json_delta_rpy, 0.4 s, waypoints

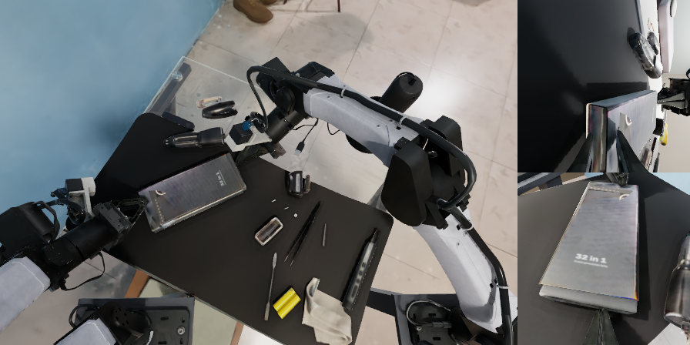R 338 115 21, -47 69 -55, 83 56 0, 0. L 235 326 27, 65 -49 -57, 29 -54 79, 20. Camera 118 85 587, 32 -2 -95, -1 -100 2

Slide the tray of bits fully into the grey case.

{"right": {"position": {"x": -5.3, "y": 12.8, "z": -4.6}, "rotation": {"roll": -0.6, "pitch": 0.6, "yaw": -0.7}}, "left": {"position": {"x": 0.1, "y": 0.2, "z": 0.0}, "grip": 0.22}}
